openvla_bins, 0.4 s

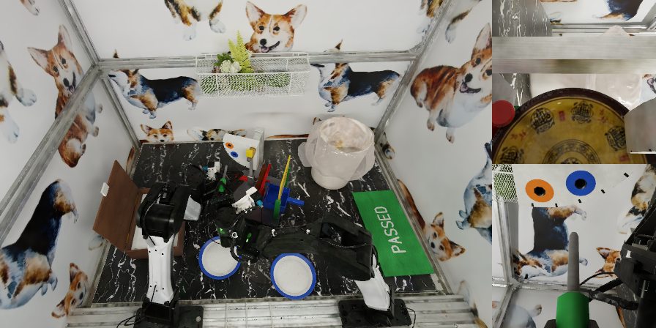R -77 73 813, -19 -73 66, 16 64 75, 18. L -23 53 960, 87 -37 34, 3 -64 -77, 42. Camera 894, -1 -63 -77

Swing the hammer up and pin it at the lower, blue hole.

128 128 128 128 128 129 0 128 128 128 128 128 126 121
